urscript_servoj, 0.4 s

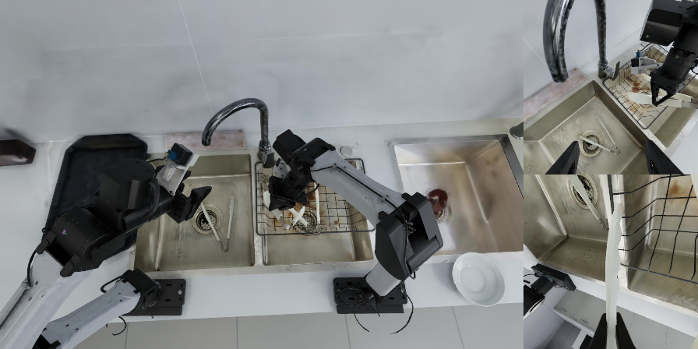R joints 35 104 79 -64 -34 38, 218 -41 124, -32 46 -83, -12 -89 -44, 8. L joints -36 57 69 -53 4 0, 225 133 308, 57 -50 -65, -63 -77 4, 61. Camera 10 -13 885, 37 0 -93, -1 -100 -1
servoj([0.6186, 1.8217, 1.3780, -1.1236, -0.5855, 0.6546]) # right
rq_move(234) # right
servoj([-0.6326, 0.9894, 1.2040, -0.9248, 0.0702, 0.0003]) # left
rq_move(91) # left

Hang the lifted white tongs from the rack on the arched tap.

servoj([0.5904, 1.8225, 1.4523, -1.1480, -0.7245, 0.8965]) # right
rq_move(255) # right
servoj([-0.8647, 0.9765, 1.0959, -0.6526, -0.0027, -0.0134]) # left
rq_move(94) # left
